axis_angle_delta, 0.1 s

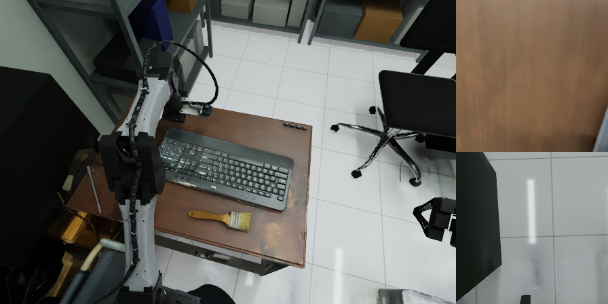R 279 -276 302, 47 -1 -88, -1 -100 0, 93. L 537 349 70, 30 3 -95, -95 -10 -30, 0. Camera 88 64 705, 48 13 -87, 26 -97 0

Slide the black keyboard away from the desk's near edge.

left position: -0.4 -0.3 -2.9; rotation: -0.12 0.85 -0.51 5.1
